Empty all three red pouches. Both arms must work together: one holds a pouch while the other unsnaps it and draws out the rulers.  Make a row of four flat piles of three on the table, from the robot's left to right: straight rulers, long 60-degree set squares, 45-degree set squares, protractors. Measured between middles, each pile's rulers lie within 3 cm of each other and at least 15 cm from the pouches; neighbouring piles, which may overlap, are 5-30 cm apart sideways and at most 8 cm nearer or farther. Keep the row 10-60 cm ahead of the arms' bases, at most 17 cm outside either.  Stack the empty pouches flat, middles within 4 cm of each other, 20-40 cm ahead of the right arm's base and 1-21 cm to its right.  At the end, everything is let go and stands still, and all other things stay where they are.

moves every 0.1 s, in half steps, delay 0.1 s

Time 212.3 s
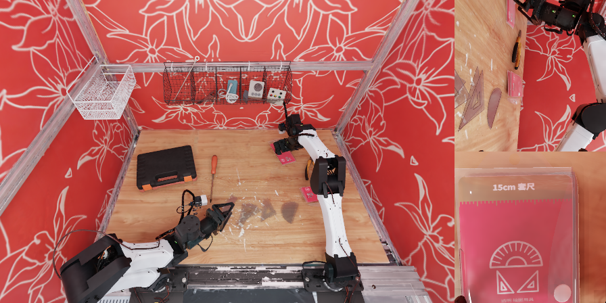C550 R572714429494593537596494529093 L501686336576515564514401507059

R484518491496494505500
R484522491496494505500
R486528492496494505500
R486528492496494505500
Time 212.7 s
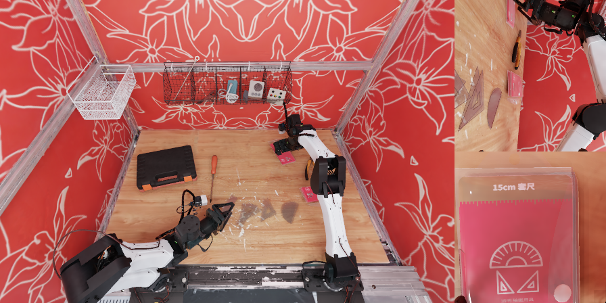C550 R572714429494592538596494529093 L501686336576515564514401507059

R486526492496494505500
R484526491495494506500
R486528492494494505500
R486528492494494505500
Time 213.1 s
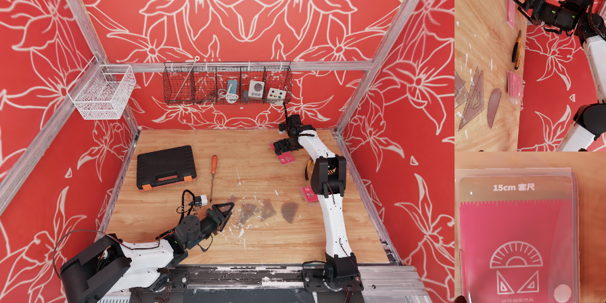C550 R572714429494592538596494529093 L501686336576515564514401507059

R486526492494496505500
R484526491494496505500
R486526492494496505500
R486528492494494505500
R484526491494494505500
R486526492494496505500
R486526492494496505500
R486526492494494505500
R488514493496496505500
R491502496498498503500
R494486498
R497472498499500502500
R486466492498496503500
R476458489495494506500
R476460495500494507500
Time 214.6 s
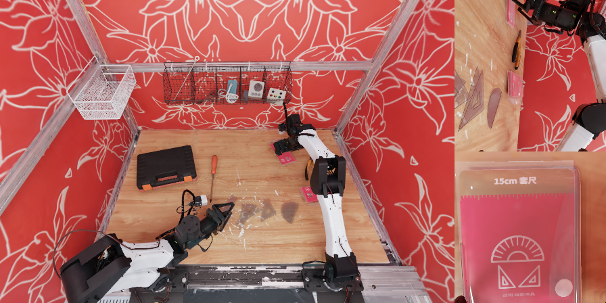C550 R572714427495594534595495529093 L501686336576515564514401507059

R480460503504496508500
R488466503505496506500
R491464508507498508500
R490462513510498507500
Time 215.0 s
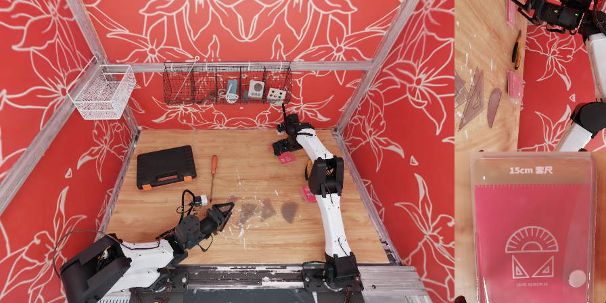C550 R570714426495595531595495530093 L501686336576515564514401507059

R491462516511498508500
R491462516511498508500
R492464514510498507500
R496464515511498506500
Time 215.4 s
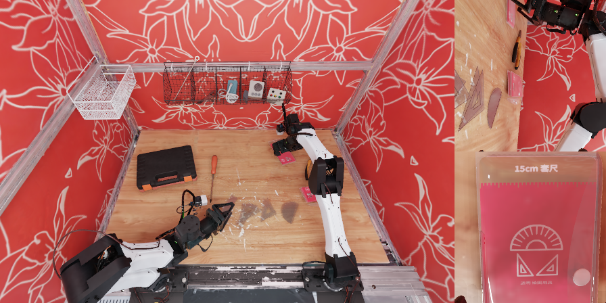C550 R569713426492594532595497531093 L501686336576515564514401507059

R499470512509500502500
R501480506
R502482504
R502482504
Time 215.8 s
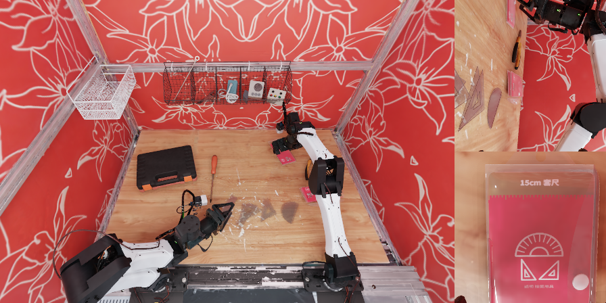C550 R569711427491594534595498531093 L501686336576515564514401507059

R502484504
R503490502
R503496502
hold
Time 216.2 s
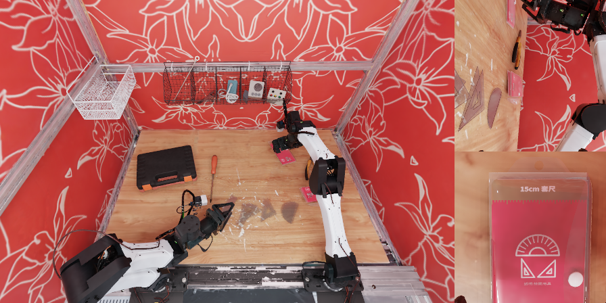C550 R569709428491593535595497531093 L501686336576515564514401507059

hold
R503504500
R501504498
R501504498
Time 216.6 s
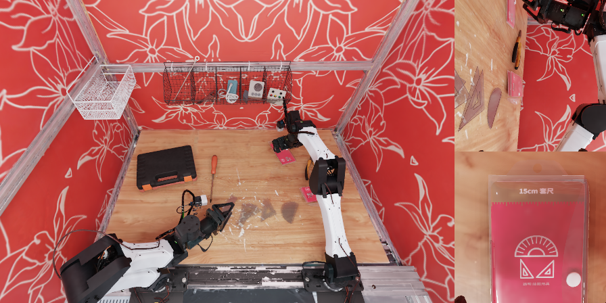C550 R569709428491593536595497531093 L501686336576515564514401507059

R501504498
R501504498
R500506497
R500506497
R501518498
R503530500
R503538500
R501544498
